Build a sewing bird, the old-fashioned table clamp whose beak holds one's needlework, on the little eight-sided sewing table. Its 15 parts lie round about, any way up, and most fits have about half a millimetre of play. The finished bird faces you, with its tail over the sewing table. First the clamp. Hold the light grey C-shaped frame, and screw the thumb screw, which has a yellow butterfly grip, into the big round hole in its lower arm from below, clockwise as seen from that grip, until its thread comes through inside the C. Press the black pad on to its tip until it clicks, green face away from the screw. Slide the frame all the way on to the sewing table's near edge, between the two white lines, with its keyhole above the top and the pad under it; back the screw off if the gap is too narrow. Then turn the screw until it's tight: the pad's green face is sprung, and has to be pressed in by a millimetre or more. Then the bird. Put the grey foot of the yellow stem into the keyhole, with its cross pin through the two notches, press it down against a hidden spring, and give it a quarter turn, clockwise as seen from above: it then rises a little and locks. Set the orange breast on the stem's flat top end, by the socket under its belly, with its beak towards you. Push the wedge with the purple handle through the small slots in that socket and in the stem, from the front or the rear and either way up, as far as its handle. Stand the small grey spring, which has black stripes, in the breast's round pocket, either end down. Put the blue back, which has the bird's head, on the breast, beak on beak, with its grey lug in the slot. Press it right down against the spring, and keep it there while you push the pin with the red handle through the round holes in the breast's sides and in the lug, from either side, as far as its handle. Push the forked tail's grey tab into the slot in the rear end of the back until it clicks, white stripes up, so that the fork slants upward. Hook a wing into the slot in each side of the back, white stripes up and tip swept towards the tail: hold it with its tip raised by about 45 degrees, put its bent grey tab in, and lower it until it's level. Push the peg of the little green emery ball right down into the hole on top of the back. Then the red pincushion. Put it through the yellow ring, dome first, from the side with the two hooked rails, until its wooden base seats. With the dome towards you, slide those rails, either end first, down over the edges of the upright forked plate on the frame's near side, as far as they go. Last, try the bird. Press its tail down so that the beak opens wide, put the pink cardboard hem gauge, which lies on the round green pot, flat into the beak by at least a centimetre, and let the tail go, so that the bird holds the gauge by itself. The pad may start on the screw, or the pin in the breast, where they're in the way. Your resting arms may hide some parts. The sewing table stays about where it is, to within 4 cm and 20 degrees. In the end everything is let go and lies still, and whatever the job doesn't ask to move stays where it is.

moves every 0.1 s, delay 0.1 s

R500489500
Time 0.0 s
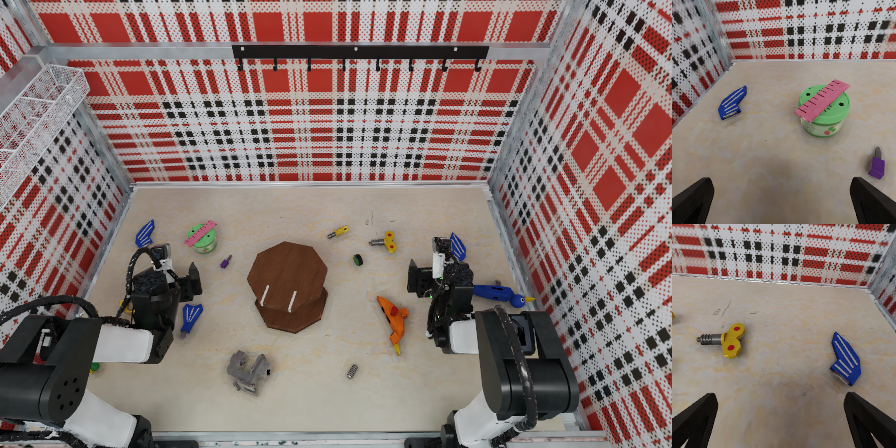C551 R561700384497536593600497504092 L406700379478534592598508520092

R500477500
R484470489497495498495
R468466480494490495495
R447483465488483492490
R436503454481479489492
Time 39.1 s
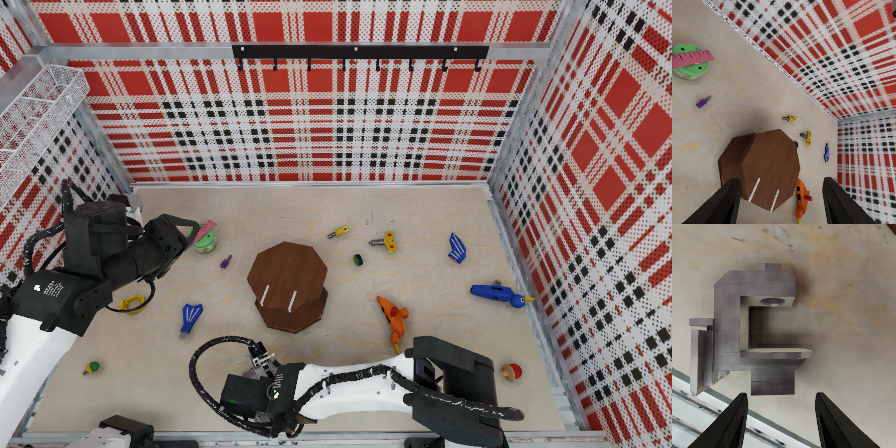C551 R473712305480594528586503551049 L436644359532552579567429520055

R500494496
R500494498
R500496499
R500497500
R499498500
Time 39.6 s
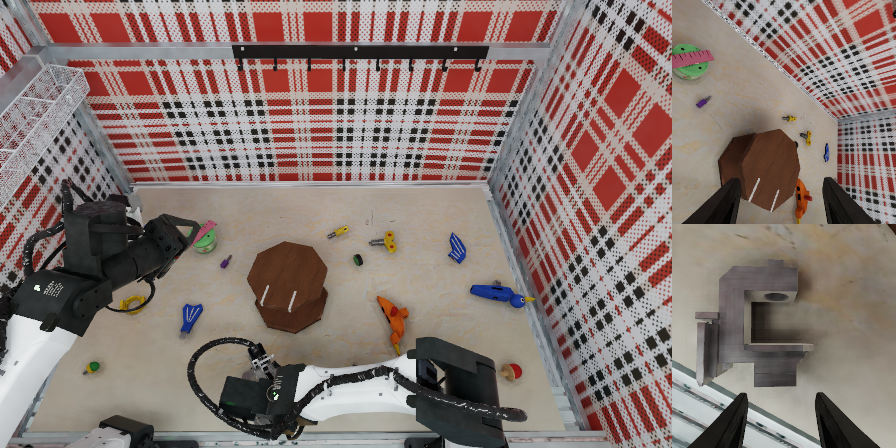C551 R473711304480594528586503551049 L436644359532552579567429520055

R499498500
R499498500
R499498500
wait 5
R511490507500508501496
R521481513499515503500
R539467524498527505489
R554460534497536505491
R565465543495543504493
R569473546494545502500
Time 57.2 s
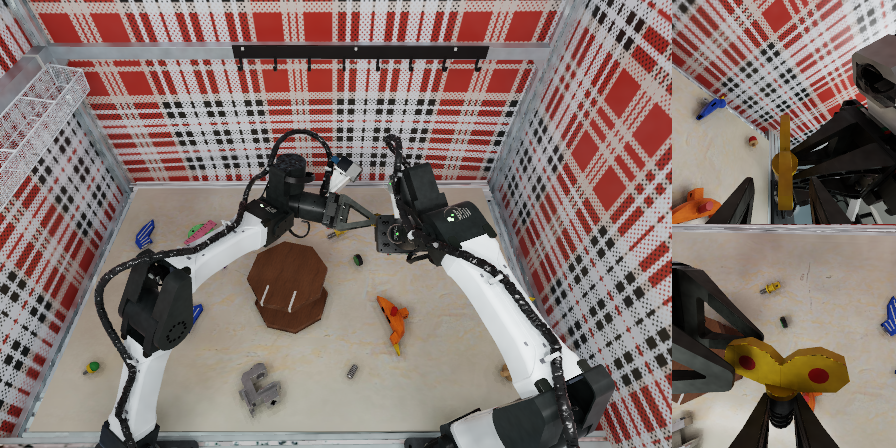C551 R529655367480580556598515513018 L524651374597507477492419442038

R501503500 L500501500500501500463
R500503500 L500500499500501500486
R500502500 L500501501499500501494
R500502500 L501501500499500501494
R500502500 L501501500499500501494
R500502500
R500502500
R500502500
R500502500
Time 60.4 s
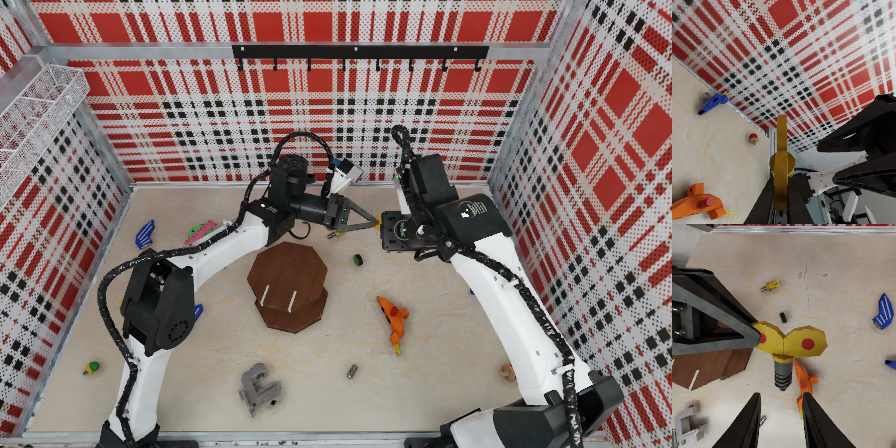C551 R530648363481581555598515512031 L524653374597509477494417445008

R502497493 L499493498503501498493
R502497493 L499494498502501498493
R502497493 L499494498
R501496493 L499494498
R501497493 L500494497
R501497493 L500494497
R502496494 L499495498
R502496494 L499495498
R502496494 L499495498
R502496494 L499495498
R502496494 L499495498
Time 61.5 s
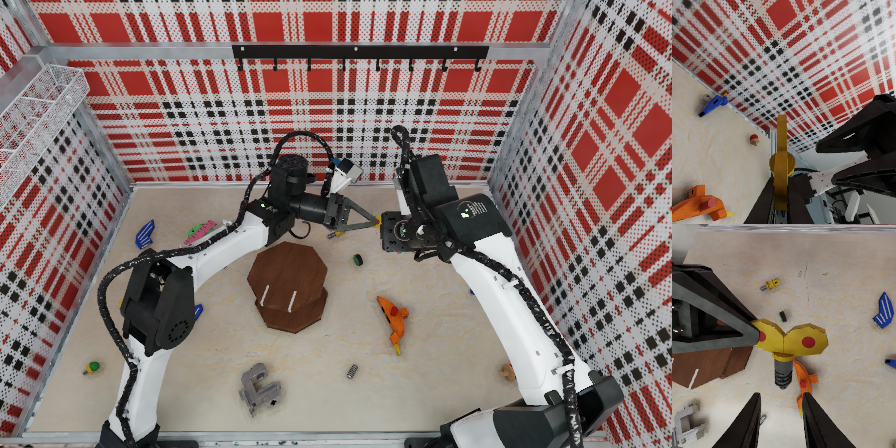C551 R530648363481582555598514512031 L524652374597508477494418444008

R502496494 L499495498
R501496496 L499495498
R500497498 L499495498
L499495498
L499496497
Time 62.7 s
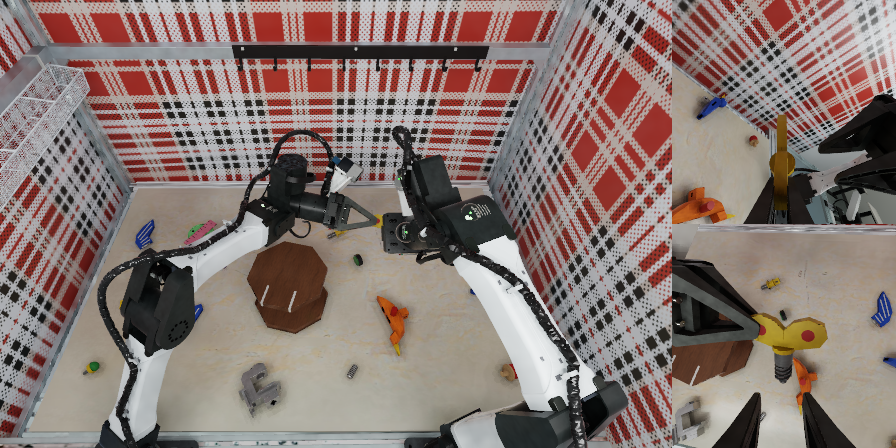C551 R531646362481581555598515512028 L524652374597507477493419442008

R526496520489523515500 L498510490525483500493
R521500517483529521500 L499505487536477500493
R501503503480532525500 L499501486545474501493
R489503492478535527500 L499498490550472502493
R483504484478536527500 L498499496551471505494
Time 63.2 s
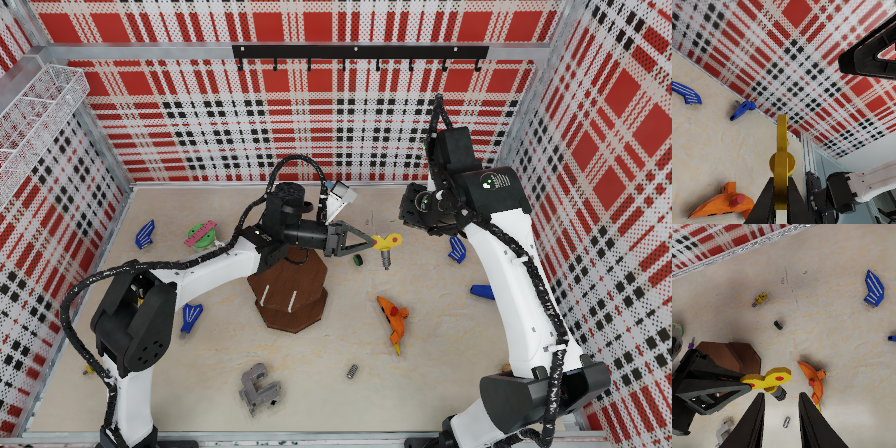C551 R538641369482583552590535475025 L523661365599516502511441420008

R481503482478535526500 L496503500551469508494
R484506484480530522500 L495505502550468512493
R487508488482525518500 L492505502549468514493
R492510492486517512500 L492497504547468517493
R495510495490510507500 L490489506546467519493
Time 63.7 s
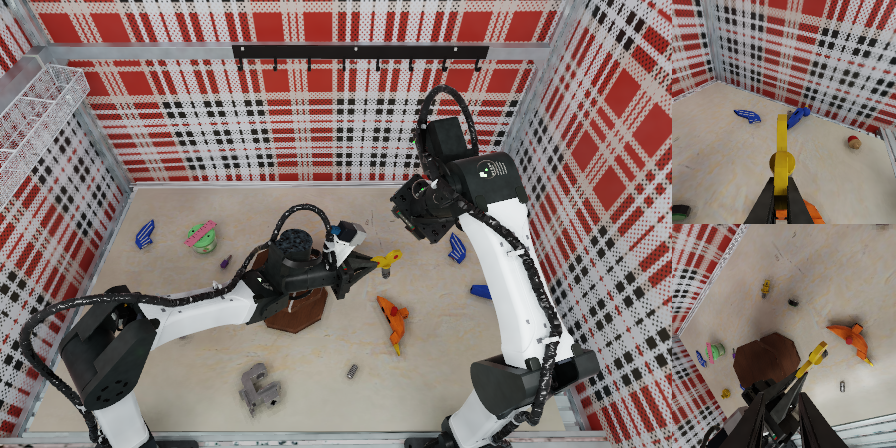C551 R533639364477586545564548441025 L524669358589522539541495409008

R497510498493505504500 L494464514542469519493
R497509499494502502500 L496444520537471518493
R497509500495501501500 L497437524528476514493
R497508500496500501500 L496440523520480510493
R497508501496500501500 L492470516511486509493
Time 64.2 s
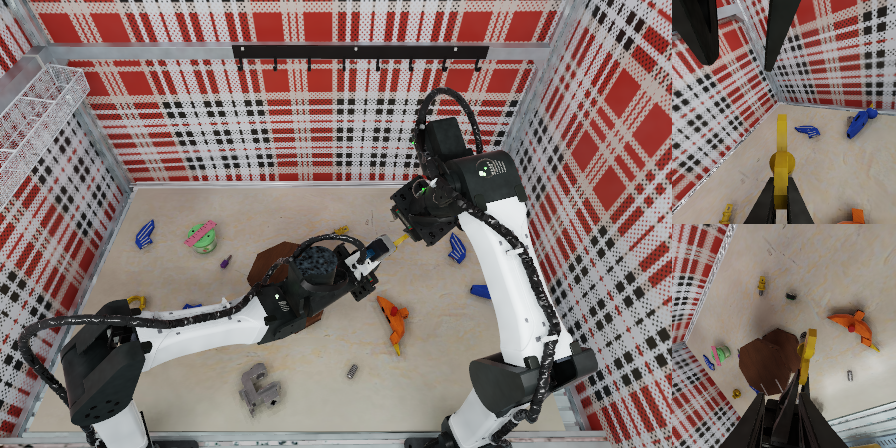C551 R533639363477587543560548436025 L528650361572512568560538430008

R497508501496499501500 L492496509504491509493
R497508501496499501500 L494510505501494508493
R497508501496499500500 L496508503501496506493
R497508501496499500500 L497504502501497504493
R498508501497499500500 L498503501501497503493
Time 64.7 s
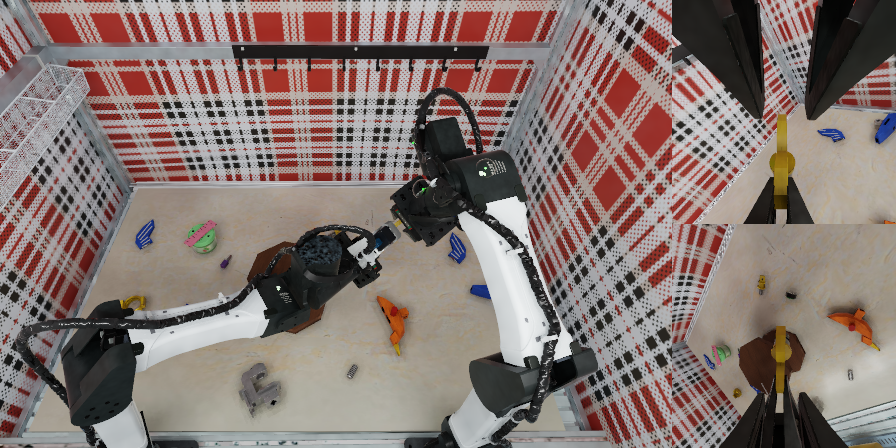C551 R533639363476587543560548436025 L527649363568513572561544435008

R498509501497499500500 L498502501500497502493
R497509501497499500500 L498502501500497502493
R497509501496499500500 L498502501500497502493
R497509501496499500500 L499501501501498502493
R498509501496499501500 L499501501
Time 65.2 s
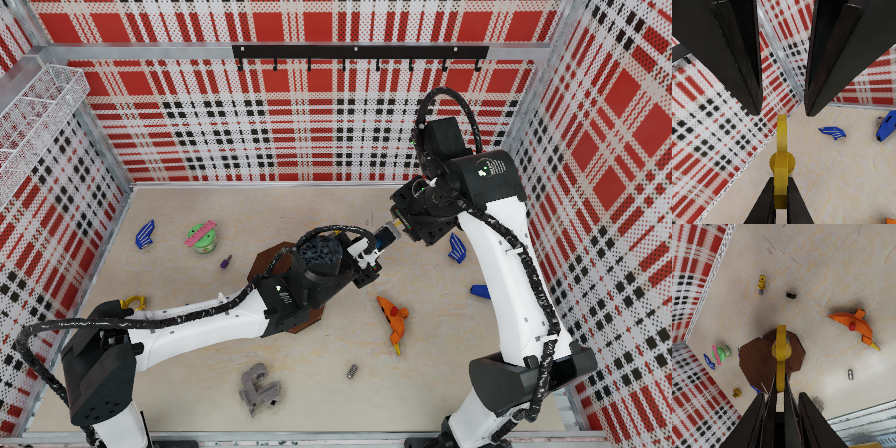C551 R533639363476587543560548436025 L526649364567514573561545435008

R498509501497499501500
R498509501497499500500
R498509501497500500500
R498508502497500500500
R498508501497499500500
R498508501497499500500
R498508501497499500500
R498508501497499500500
R498508501497499500500
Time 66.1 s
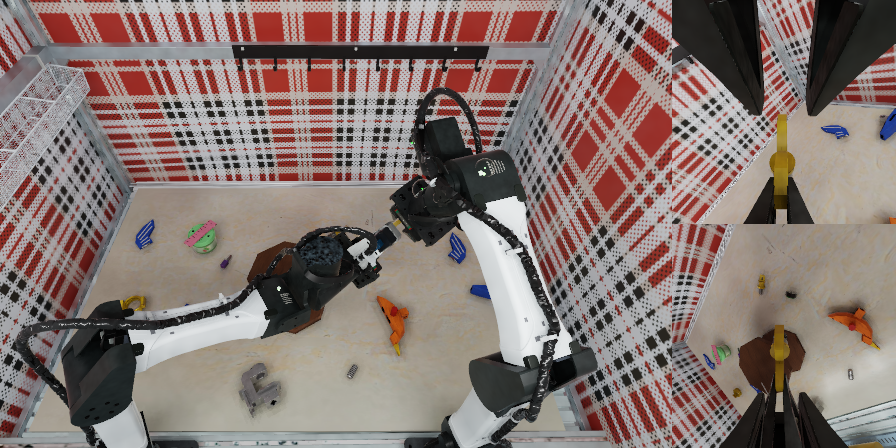C551 R533639363476587543560548436025 L526649364566514574562546436008

R498508501497499500500
R498508501497499500500
R498508502497499500500
R499507502
R499504501
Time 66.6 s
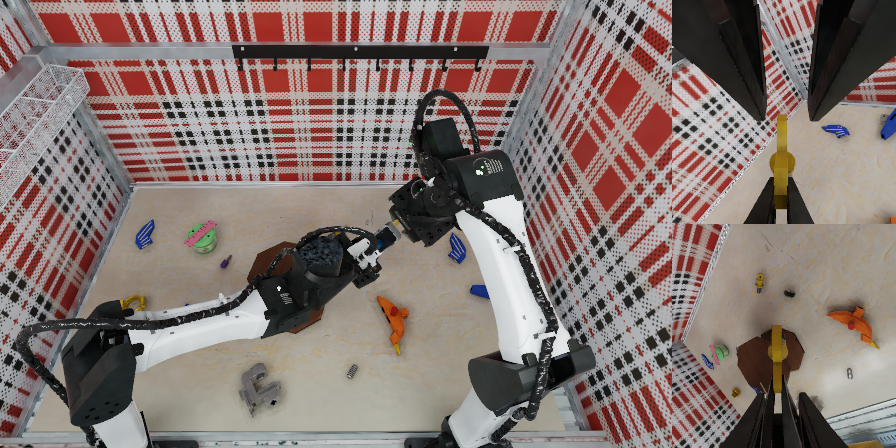C551 R532641363476588541560547435025 L526649364566514574562546436008

hold
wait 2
R499506505
R497511509
R496514512
R495512513
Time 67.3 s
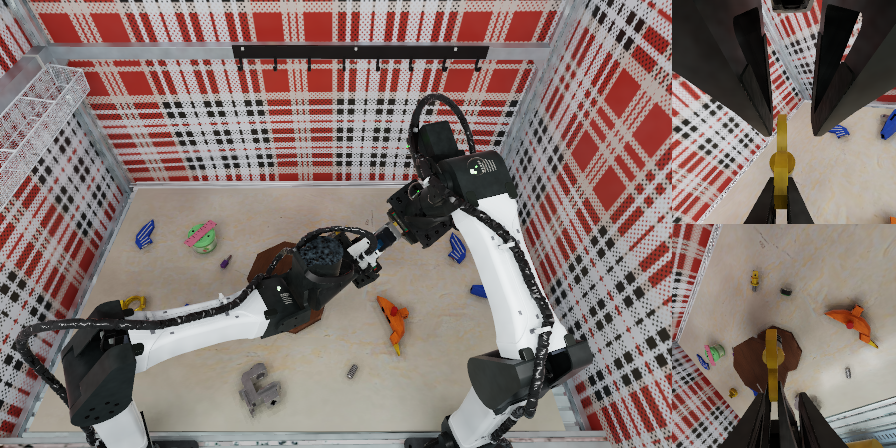C551 R532644364477589538560544434025 L526649364566514574562546436008

R495507512
R496505511
R496504509
R496505508
R496503507
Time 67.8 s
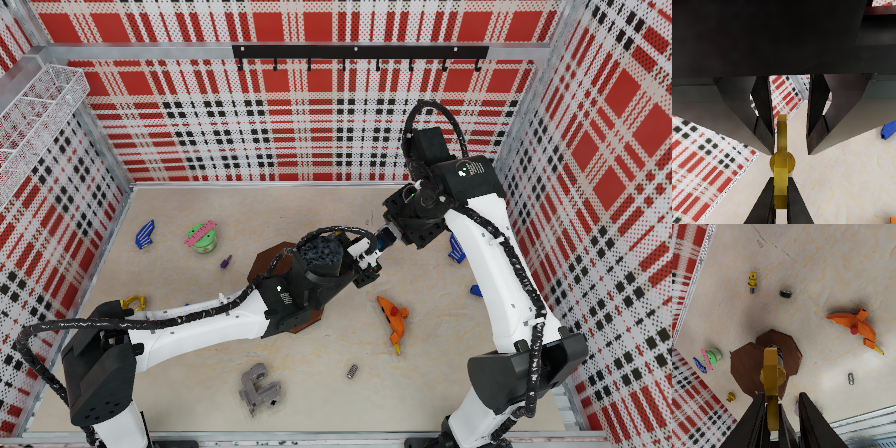C551 R531649367477590538560544434025 L526649364566514574562546436008

R496501507
R496502506
R497500505
R498498503
R498495503
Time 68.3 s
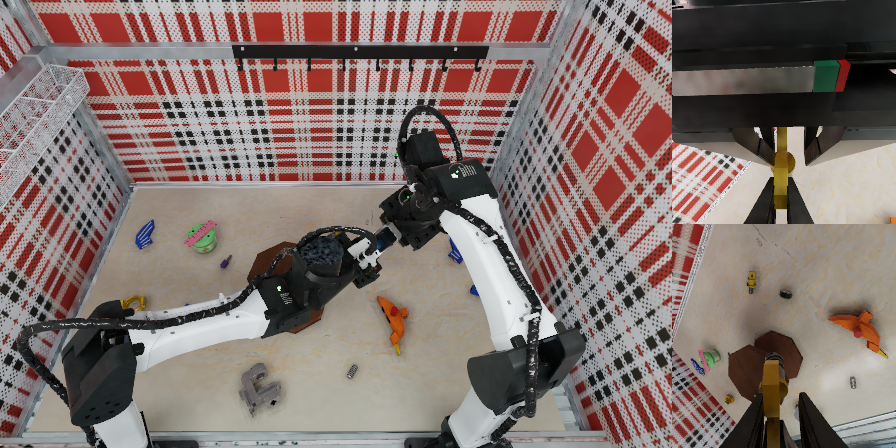C551 R530651368476589538561544434025 L526649364566514574562546436008

R499495502
R499495501
R499496501
R499496501
R499496501
R499495501
R499495501
R499495500
R500495500
R500496500
R500496500
R500496500
R500495500
R500495500
R500495500
R500495500
R500495500
R500495500
R500495500
R500495500
R500496499
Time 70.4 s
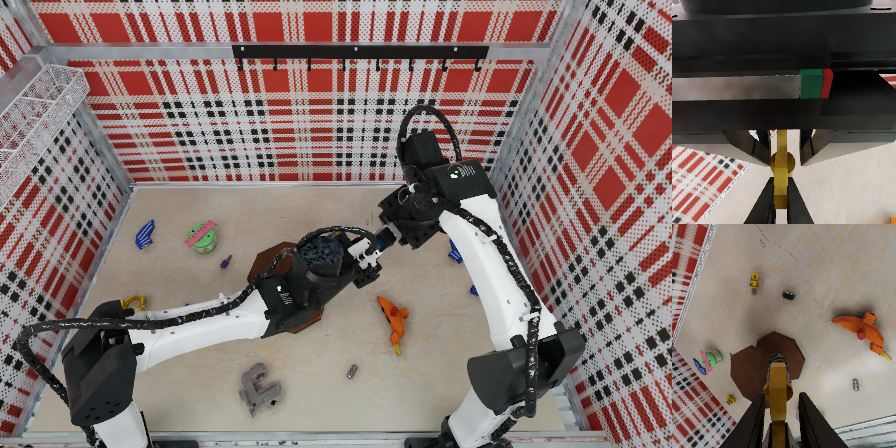C551 R529651369476589540561546435025 L526649364566514574562546436008

R500496499
R500496499
R500496499
R500496499
R500496499
R500496499
R500496499
R500496499
R500496499
R500496499
R500496499
R500496499
R500497499
R500497499
R500497499
R500497499
R500498499
R500498500
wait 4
R501499500500500500475
R500499500500500500475
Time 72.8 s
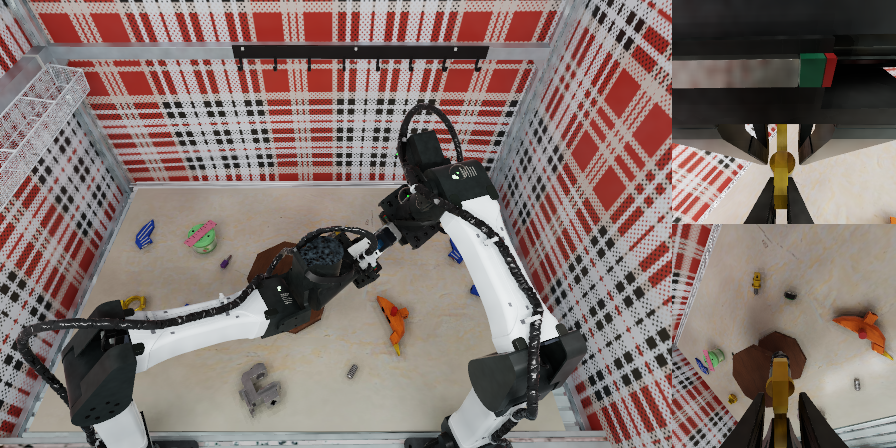C551 R529650369475588540560546435008 L526649364566514574562546436008

R500499500500500500492
R501499500499500500493
R501499500499500500493
hold
hold
hold
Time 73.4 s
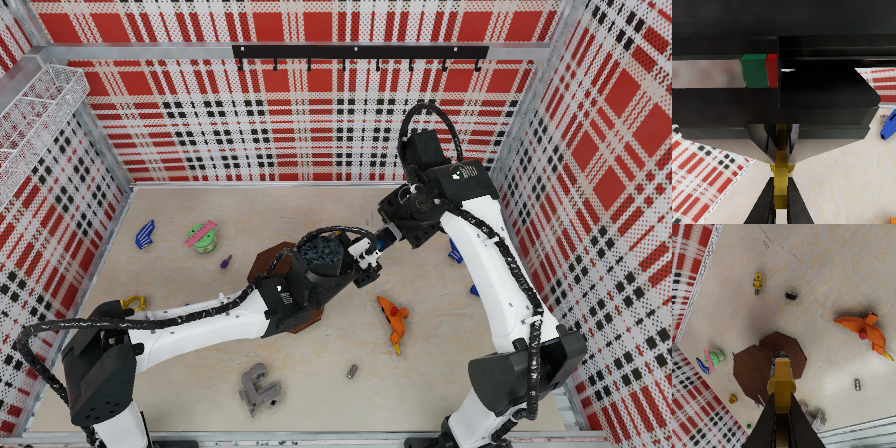C551 R529650369476588540560546435008 L526649364566514574562546436008

hold
R500502500 L499502500
R499503500 L499503500
R499503500 L499503500
R500503500 L499503500
R500503500 L499503500
R499503500 L499503500
R499503500 L499503500
R499503500 L499503500
R500503500 L499503500
R500503500 L499503500
R499503500 L499503500
R499503500 L499503500
R499503500 L499503500
R500503500 L499503500
R500502500 L499502500
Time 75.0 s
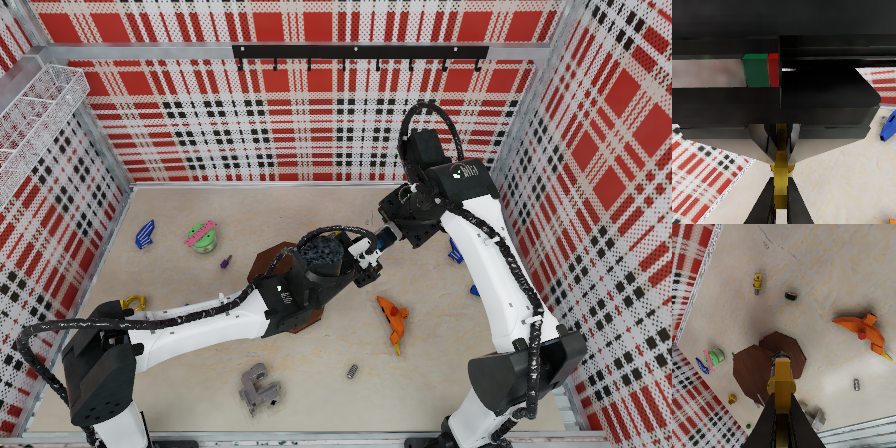C551 R530650369476588540561546435008 L526649364566514574562546436008

R500502500
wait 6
L499501500500500501514
L499501500500500501514
L499500500500500500511
L500497500
R501500502 L500496500
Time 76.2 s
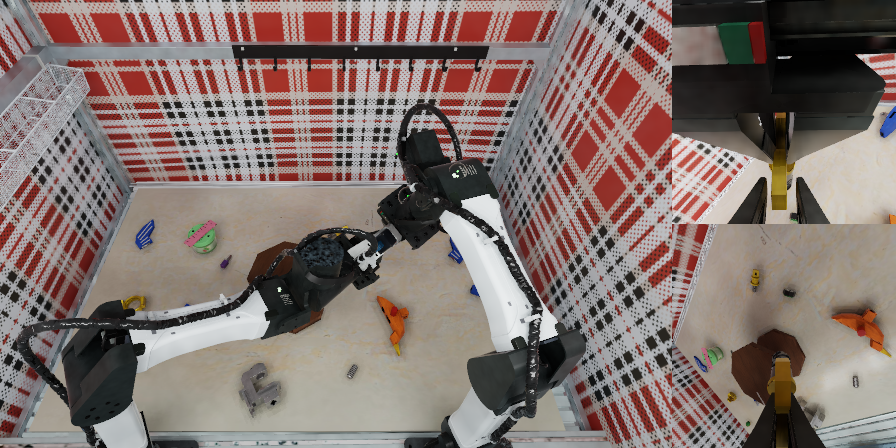C551 R529650368475589539561545435008 L526650364566515574561546436020

R501500502 L500495500
R501500502 L495494494
R501500502 L490493489
R501500502 L487490486
R500500502 L490481488501500496500
R500500502 L492477488502500495500
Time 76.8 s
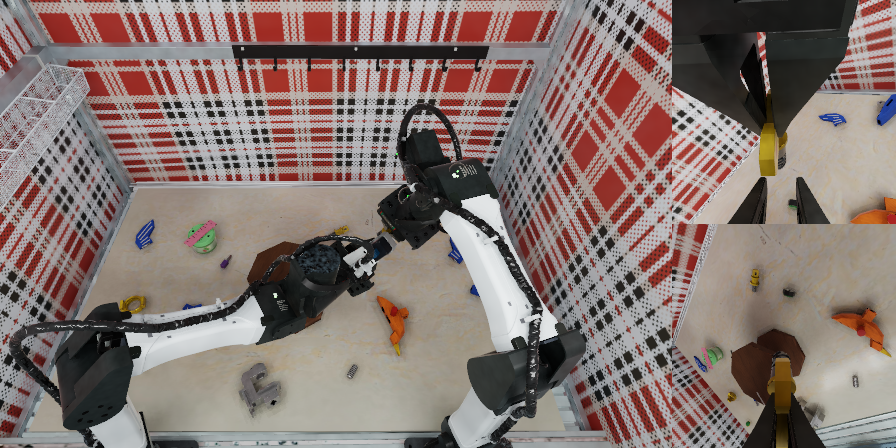C551 R529650368475589538561545435008 L523653361565517574560547436020

R500499502 L493480490501500496500
R500499502 L493485490501500497500
R500499502 L493485490501500497500
R500499502 L492485490500501497500
R500499502 L492485490500501497500
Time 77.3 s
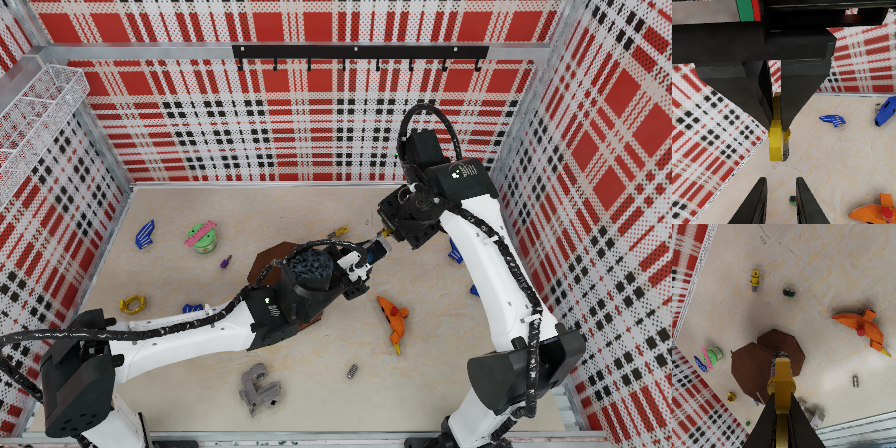C551 R529650368475589538561545435008 L521651358565516574561547436020

R500499502 L493485491500501497500
R500499502 L496487493
R500499502 L498490494
R500499502 L499491496
L499492496
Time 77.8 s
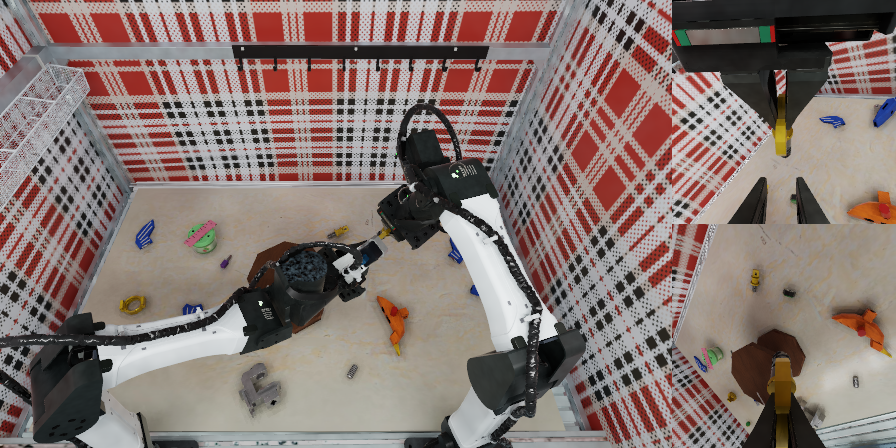C551 R529650368475589539561545435008 L519650357565515574561547437020

L499491496
L498491496
L499491496
L498491496
L499491496
L499491496
L499491496
L499491496
L499491496
L499491497
L499492498
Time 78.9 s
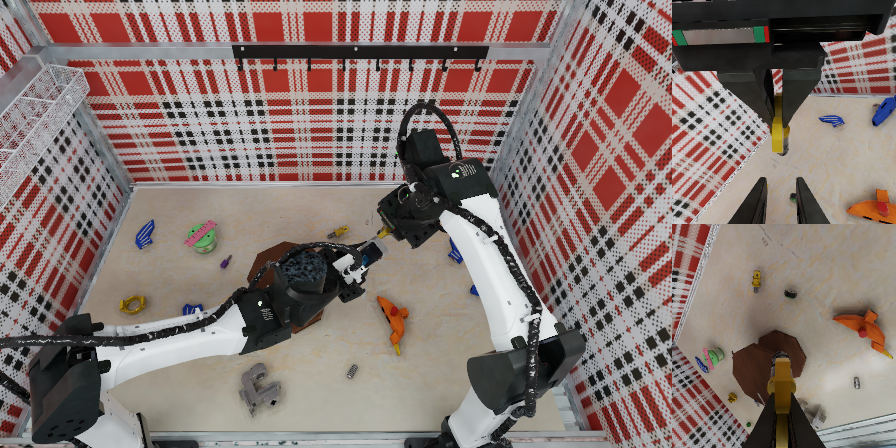C551 R529650369475589539561546435008 L519649356565516574561547436020

L500494499
L500496499
L501496499
L501496500
L501496500
L501496500
L500496500
L500496500
L500496500
L500496500
L494504491500504506505
L488512483500507515505
L478526470499513528510
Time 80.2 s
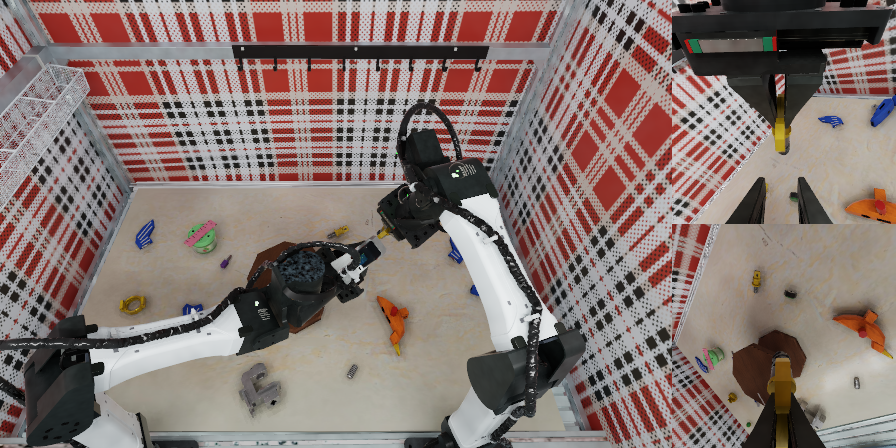C551 R529650369475589539561546435008 L517648355566518573559548435025

L472541461498518539508
L469555454497522547512
L467565450496524552508
L465571449496525554511
L462570448496525555508
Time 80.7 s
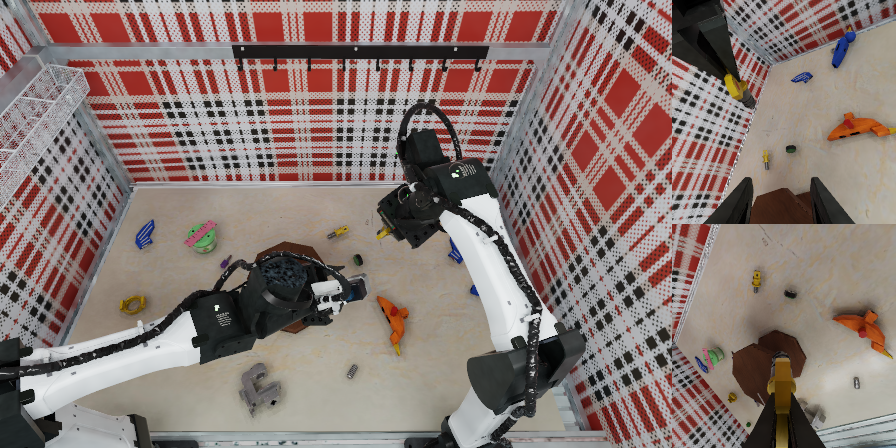C551 R529650369475589539561546435008 L506660339564550558516565426042

L459562449496525554512
L457554450497525552508
L455550452497525551508
L453554454497524553505
L451556456497523555500
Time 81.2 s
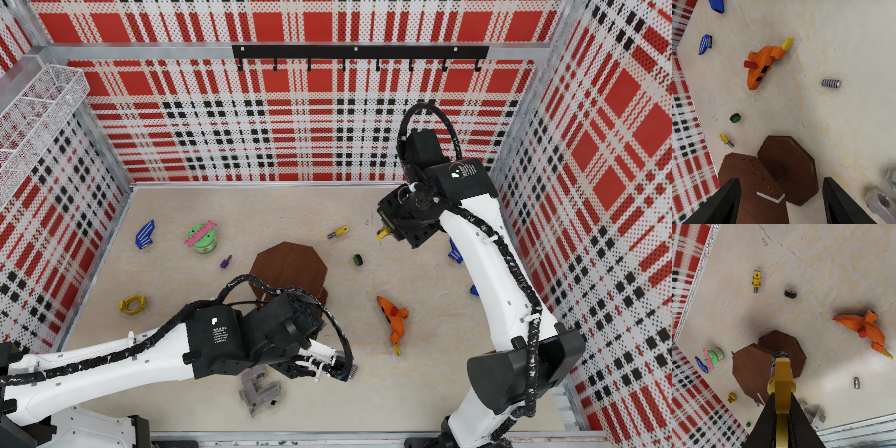C551 R529650369475589539561546435008 L493677319539584538456553428058

L450556457498522555500
L447553458498522554500
L446550460499522553500
L455544477499515541500
L464540493500509529500
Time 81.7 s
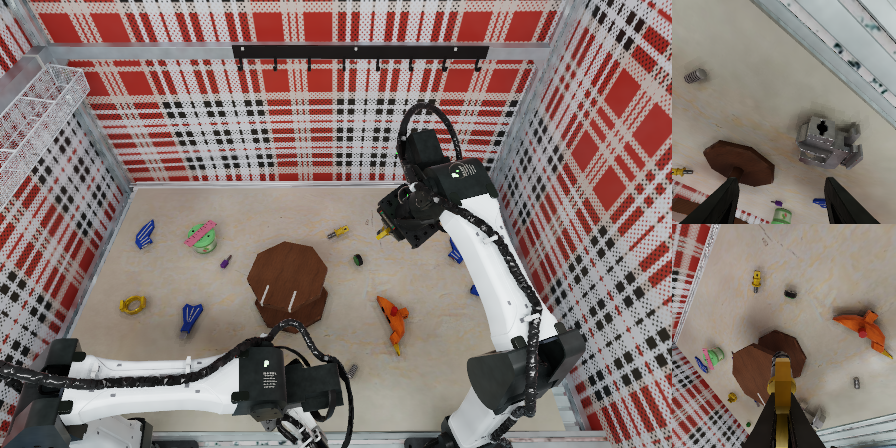C551 R529650369475589539561546435008 L481696301496595531417514446058

L471531504500504518500
L479525508500502512500
L487517507500502509500
L491513505500502507500
L491510502500502508500
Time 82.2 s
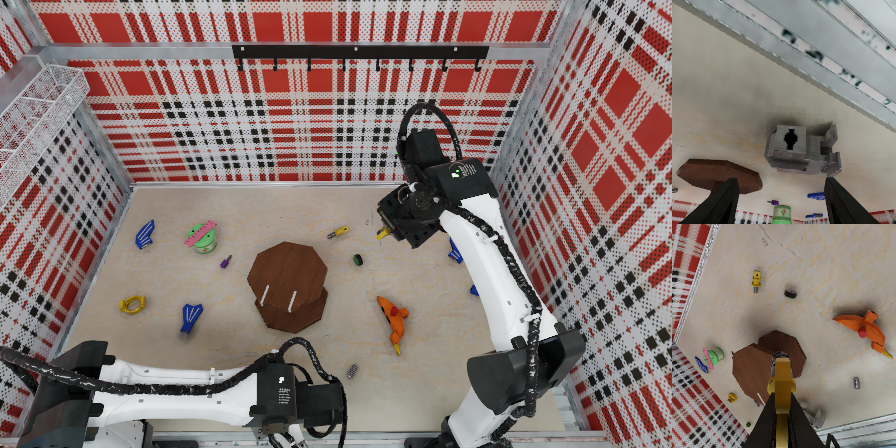C551 R529650369475589539561546435008 L476703302489594532415507448058

L490510502500501508500
L489510502499501509500
L489510501499501509500
L488510501499501509500
L489509501499501508500
L489509501499501508500
L489509501499501508500
L488509501499501509500
L488509501499501509500
L488508501499500508500
L489507501499500507500
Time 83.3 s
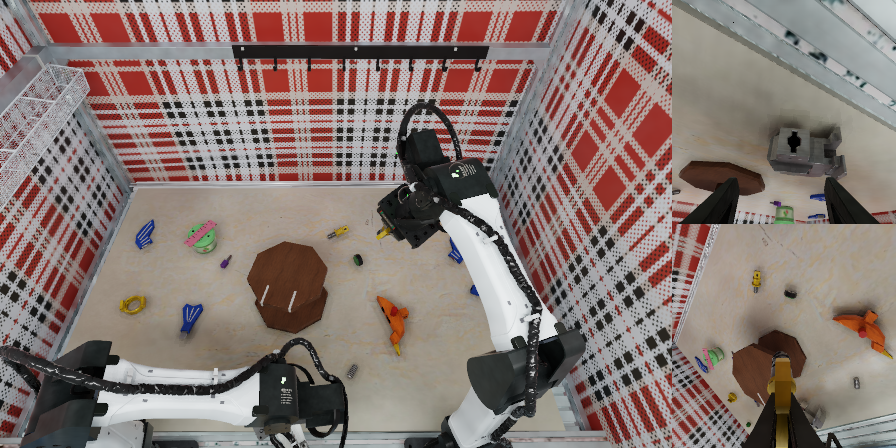C551 R529650369475589539561546435008 L476703302488594532414506449058

L489507501500500507500
L489507501499500507500
L489506501500500507500
L489506501500500507500
L489506501499501507500
L490506500499501507500
L490506500499500507500
L490506500499500507500
L490506500499500507500
L490506500499500507500
L490506500499500507500
L488514504499500507500
L488520507499500506500
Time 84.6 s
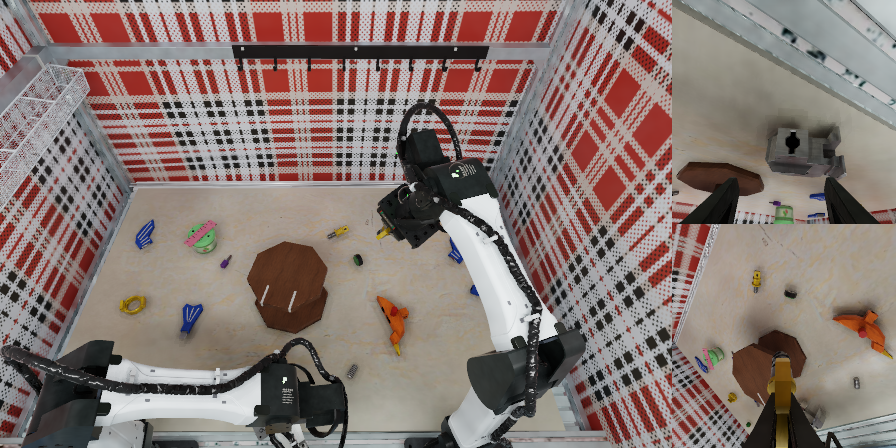C551 R529650369475589539561546435008 L475705303485594532414504449058

L489522508500500504500
L496515506
L501512505
L502511505
L500512505
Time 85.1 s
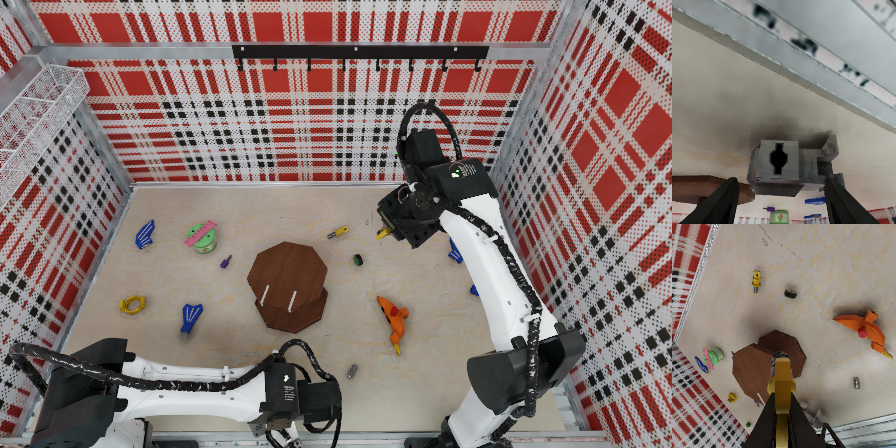C551 R529650369475589539561546435008 L472711305482593531414501448058

L499512505
L500511505
L500511504
L500510504
L500508503
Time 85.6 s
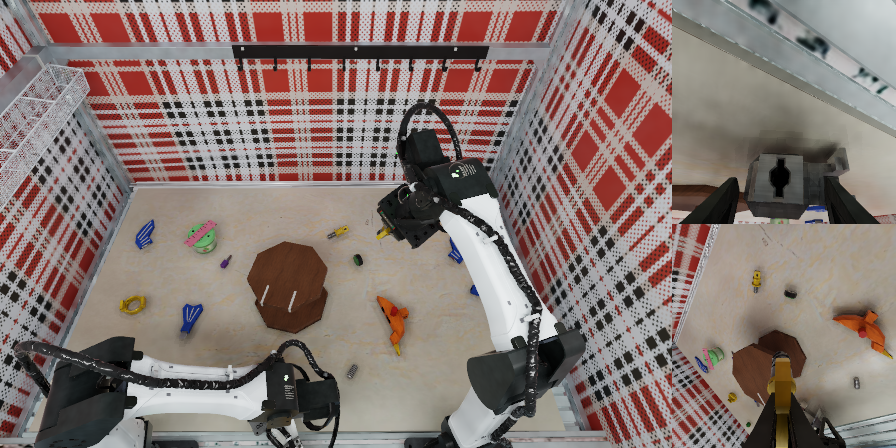C551 R529650369475589539561546435008 L472714306482593531414501448058

L500505503
L500503502
L499503502
L498503501
L498503501
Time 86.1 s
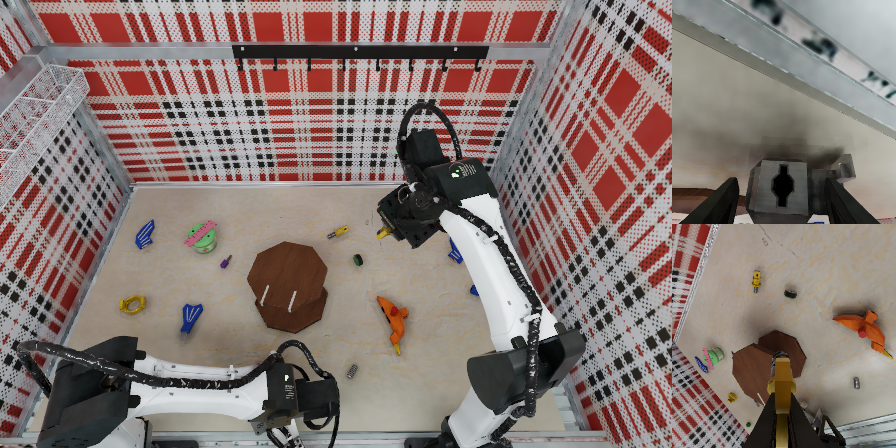C551 R529650369475589539561546435008 L472715306483593531414501449058

L498502501
L499502501
L499502501
L499502501
L499502501
L499502501
L499502501
L499501501
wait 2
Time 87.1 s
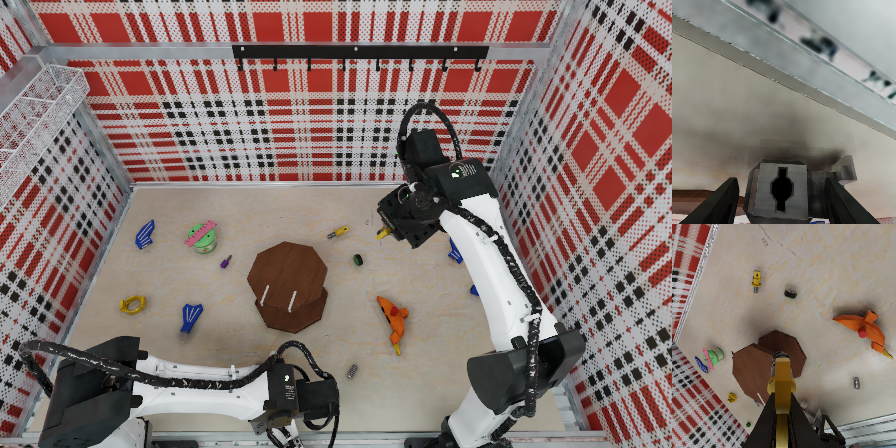C551 R529650369475589539561546435008 L472715306482593532414501449058

L499500500500500500460
L499501500499500500460
L499500500499500500462
L500500500500500500471
L500500500500500500471
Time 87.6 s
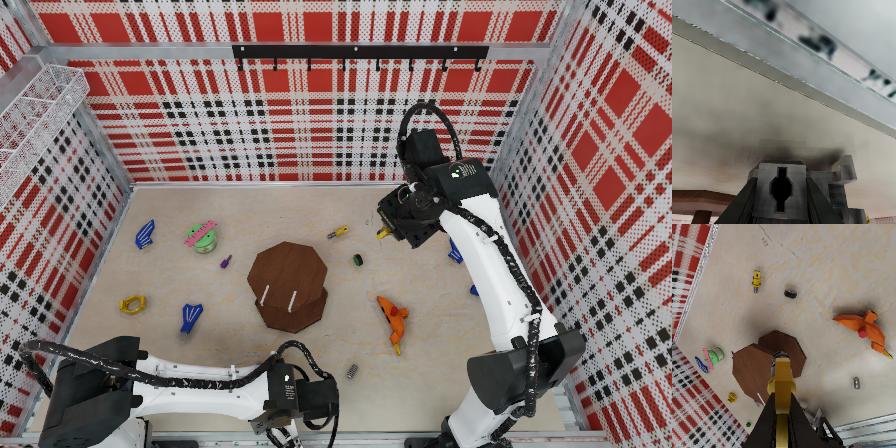C551 R529650369475589539561546435008 L472715306482593532414501449031

L500500500500500500471
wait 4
R498501496504492499493 L500491500
R497502492507485497493 L499482500
R494504485513472494493 L498469498498491496490
R492500480518463493493 L497456496497483493490
R489497479524456492493 L495456494496471487490
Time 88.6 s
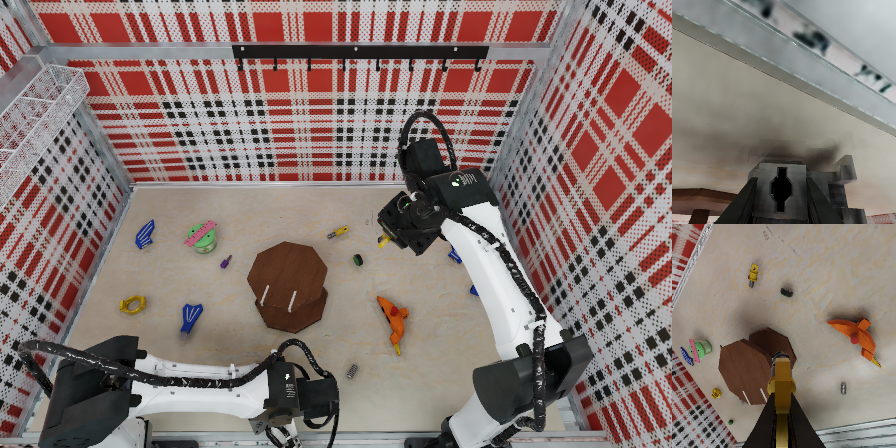C551 R530654364473588539575544450008 L471712306481594529416500445031

R486495481527454492493 L491462491495462484490
R484496483529453491493 L486471487493455485490
R483497484530452490493 L487476486492452485490
R482497484531452489493 L489477485491450485490
R481497483532452489493 L490477485491449485490
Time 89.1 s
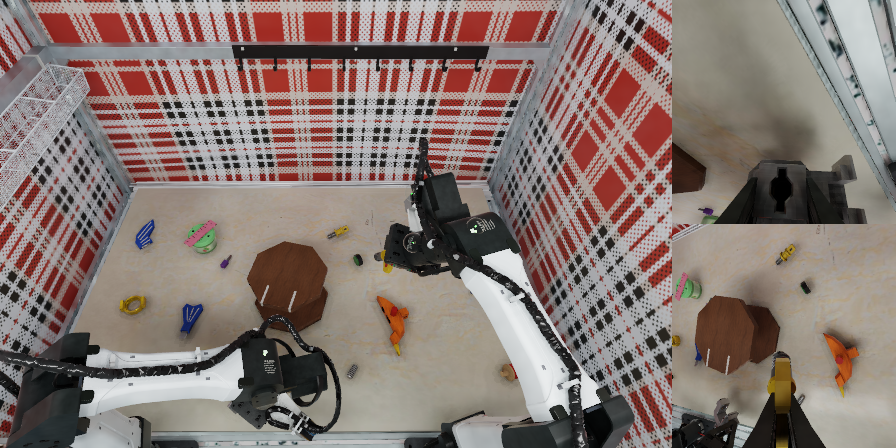C551 R528656355462581545592539509008 L469703304488598516454509411031

R481496483534453489493 L489478484490449486490
R481496482535454489493 L488479483489449487490
R481496482536455489493 L488480482487449489490
R480495481537455488493 L489480482486449489490
R480496481538456488493 L491480482485449490490
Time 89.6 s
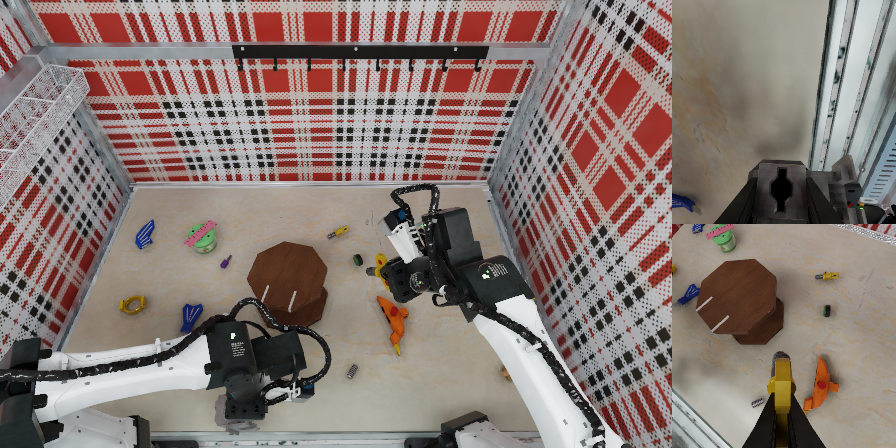C551 R525658346449571549576510564008 L465697302498600502515502401031

R481496480539457488493 L491480481483449490490
R481496480540458488493 L493480483482449492490
R481496479541459488493 L494480485480449493490
R481496479542460488493 L497480490479450493490
R482497478542461488493 L499479493478451493490
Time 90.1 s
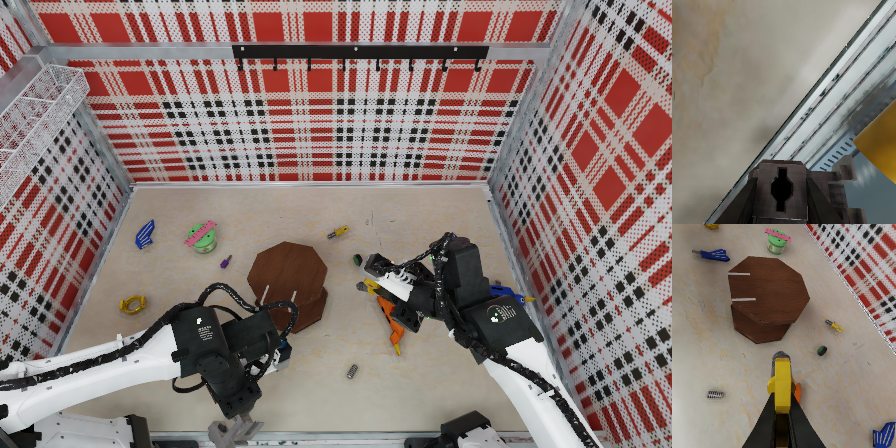C551 R521660338438560550536465587008 L461692300510599487569484430031

R482497478543463489493 L503479499478452493490
R482497478544464489493 L506478503477452493490
R482497477545465489493 L511477510477453492490
R483496477545466489493 L516475516477453491490
R483497477546467489493 L521473523477454490490
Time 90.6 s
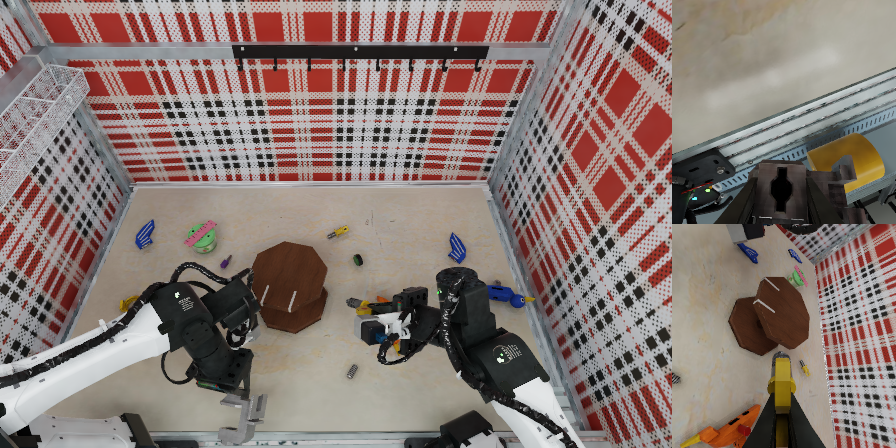C551 R518662330427547549494424564008 L460689305525594476595471489031

R484498476546468489493 L525473529476455490490
R483499476547469490493 L527472533476456489490
R483499477548470490493 L528472536475456489490
R477501486538477494493 L529471538475456488490
R472501495527484497493 L530470540474457487490
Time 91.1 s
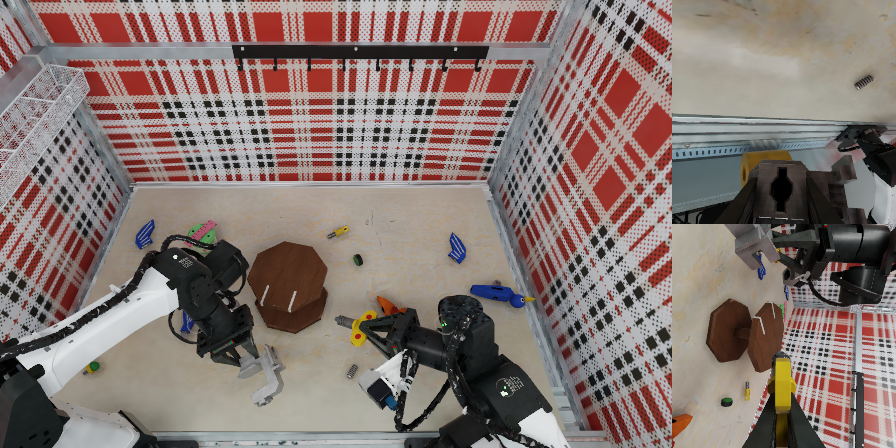C551 R513664322417535543466406510008 L464686320544586472582474550031

R473499503517491500493 L529469539474459486490
R479498510511497501493 L528469538475461485490
R488496510507500503493 L526470530479468485490
R494495507505501503493 L524471524482474486490
R497495503504500503493 L521473515488484487490
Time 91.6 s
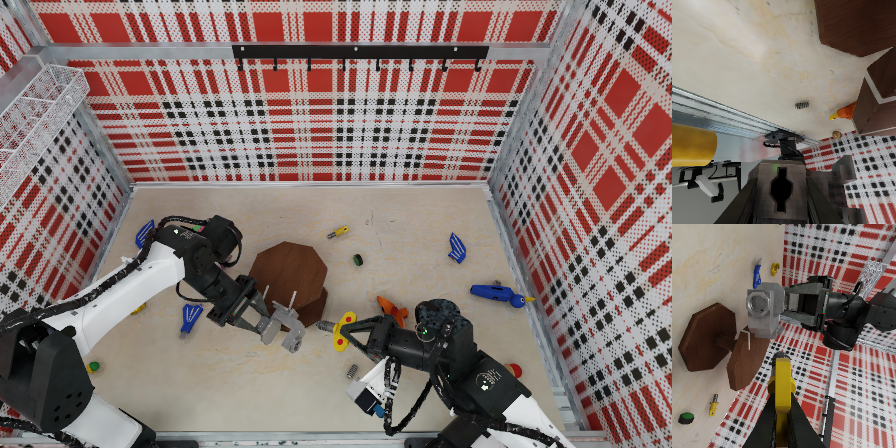C551 R506665323414532540464407497008 L469683334561576476548489587031

R497497501503499503493 L517474508493491489490
R497498500502499503493 L514476504497496489490
R497498499502499502493 L513477502499498490490
R497499499 L512477502500499490490
R497499499 L512478502500499490490
